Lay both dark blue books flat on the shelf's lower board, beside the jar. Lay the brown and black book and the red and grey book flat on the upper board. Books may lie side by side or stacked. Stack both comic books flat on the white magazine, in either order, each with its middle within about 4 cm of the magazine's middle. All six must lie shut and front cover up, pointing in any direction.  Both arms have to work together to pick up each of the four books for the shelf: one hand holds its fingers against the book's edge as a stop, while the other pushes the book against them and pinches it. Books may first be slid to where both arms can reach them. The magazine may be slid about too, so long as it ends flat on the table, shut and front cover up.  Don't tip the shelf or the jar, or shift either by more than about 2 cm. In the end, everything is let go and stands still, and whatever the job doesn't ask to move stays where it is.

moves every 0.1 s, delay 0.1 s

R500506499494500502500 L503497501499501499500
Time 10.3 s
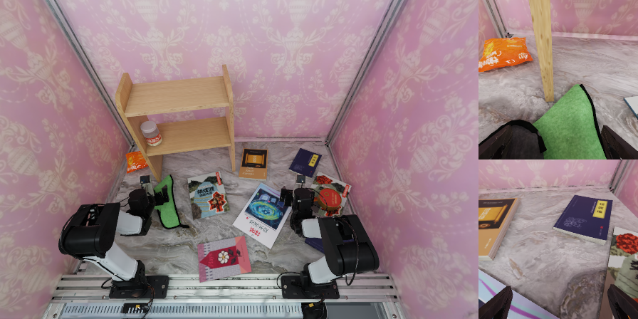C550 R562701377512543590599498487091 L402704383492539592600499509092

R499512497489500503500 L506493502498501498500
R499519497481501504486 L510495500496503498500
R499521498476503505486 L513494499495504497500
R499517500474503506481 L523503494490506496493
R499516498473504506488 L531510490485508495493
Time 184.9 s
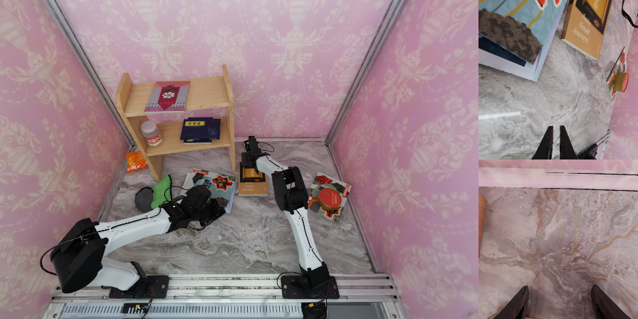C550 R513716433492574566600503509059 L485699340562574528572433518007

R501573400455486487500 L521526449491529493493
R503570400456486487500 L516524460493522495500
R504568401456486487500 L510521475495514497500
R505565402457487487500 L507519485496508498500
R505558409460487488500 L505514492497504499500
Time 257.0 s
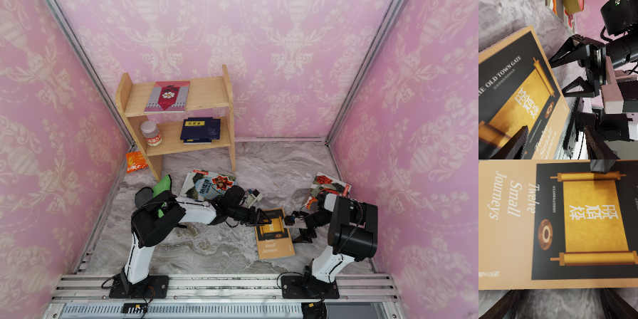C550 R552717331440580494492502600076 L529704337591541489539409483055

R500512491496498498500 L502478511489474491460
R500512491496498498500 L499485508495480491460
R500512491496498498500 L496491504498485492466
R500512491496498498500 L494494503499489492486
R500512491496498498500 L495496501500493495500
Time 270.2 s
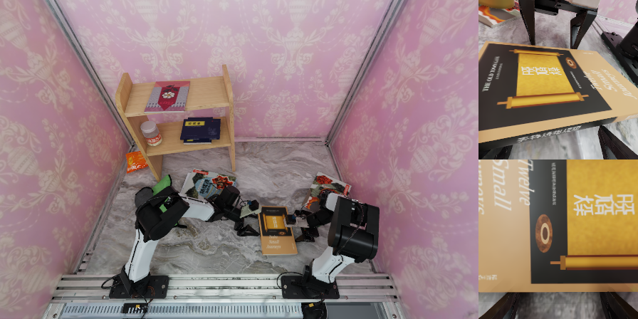C550 R554717332443582495494501600076 L520714337585545473482476405085

R490512487496496502500 L494498491497513497500
R492512488496496501500 L494499493496510498500
R493512488496496501500 L497498492496506499500
R494512488496496500500 L499498490497504500500
R494512489496496500500 L499498491497504500500
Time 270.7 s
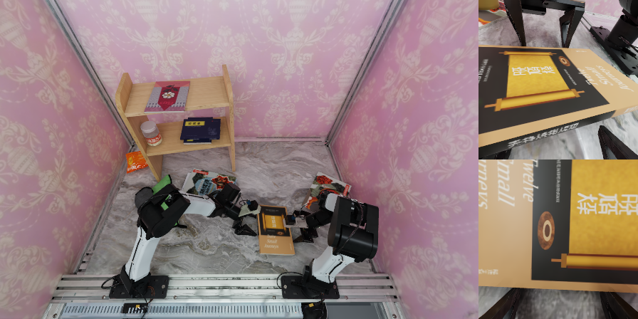C550 R553717332442581495494501600076 L519715337584543466474477406085

R494512488496496500500 L499498491497504500500
R494512488496496500500 L499498491497504500500
R494512488496496500500 L499498491496503500500
R494512488496496500500 L500498491496503500500
R494512489496496500500 L500498491496503500500
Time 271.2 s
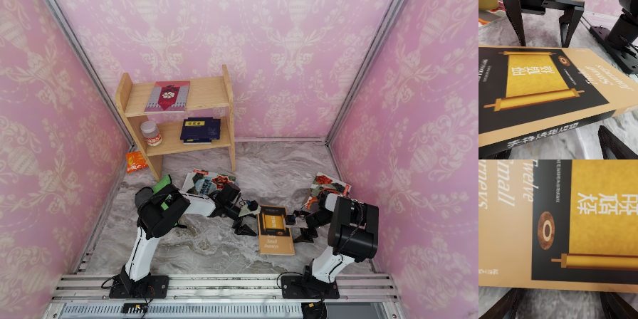C550 R553717332442581495494501600076 L519715337583543466474477406085

R494512489496496500500 L500498491496503500500
R494512488496496500500 L500498491496503500500
R494512489496496500500 L500498491496503500500
R494512489496496500500 L500498491496503500500
R494512489496497500500 L500498492497503500500
R495512489496497500500 L500499494497502501500
R495512489496497500500 L500499496
R495512489496497500500 L501499496
R495512489496497500500 L501499497
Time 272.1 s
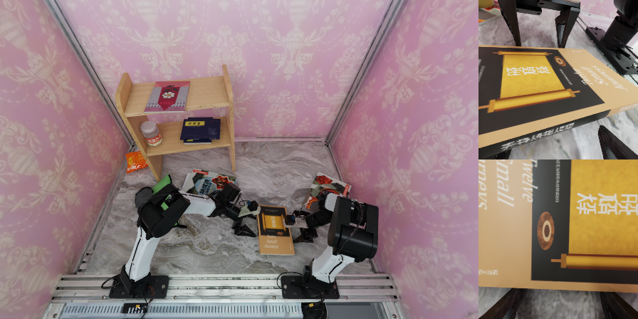C550 R553717332441581495493501600076 L519714336583543464472475407085

R495512489496497500500 L501499497
R495512489496497500500 L501499497
R495512489496497500500 L501499497
R495512489496497500500 L501499497
R495512489496497500500 L501499497
R495512489496497500500 L501499498
R495512489496497500500 L501499498
R495512489496497500500 L501499499
R495512489496497500500 L501499499
R495512489496497500500 L501499499
R495512489496497500500 L503488498492504498500
R495512489496497500500 L504477497483507498500
